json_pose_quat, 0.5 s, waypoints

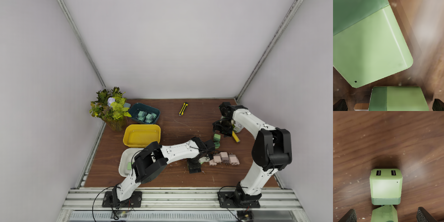R 351 -283 67, 0 0 -100, -37 -93 0, 65. L 178 -77 19, -1 1 -100, -99 -14 0, 87. Camera -49 58 799, 64 2 -77, 0 -100 -2
{"right": {"position": [0.351, -0.283, 0.067], "rotation": [0.002, 0.983, -0.186, 0.000], "gripper": 0.065}, "left": {"position": [0.178, -0.077, 0.019], "rotation": [0.001, -0.754, 0.657, 0.004], "gripper": 0.087}}

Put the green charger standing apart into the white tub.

{"right": {"rotation": [0.001, 0.983, -0.186, 0.001], "gripper": 0.066}, "left": {"position": [0.178, -0.077, 0.010], "rotation": [-0.001, -0.753, 0.657, 0.004], "gripper": 0.030}}
